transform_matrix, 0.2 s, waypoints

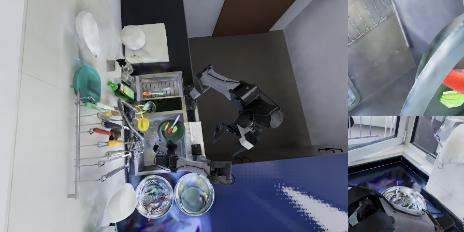R -36 123 517, 66 73 -19, 75 -62 22, 92. L 187 98 80, 5 -62 -78, -32 -75 58, 14. Camera 154 74 1065, -1 -16 -99, -100 9 0
right matrix: -0.045 0.753 0.657 -0.036 0.285 -0.620 0.731 0.123 0.957 0.220 -0.187 0.517; gripper: 0.092
left matrix: 0.947 -0.318 0.049 0.187 -0.221 -0.753 -0.620 0.098 0.234 0.577 -0.783 0.080; gripper: 0.014

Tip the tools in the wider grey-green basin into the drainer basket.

right matrix: -0.046 0.751 0.658 -0.036 0.285 -0.622 0.729 0.123 0.957 0.221 -0.186 0.517
left matrix: 0.970 -0.232 0.072 0.179 -0.132 -0.752 -0.646 0.061 0.204 0.617 -0.760 0.092; gripper: 0.000
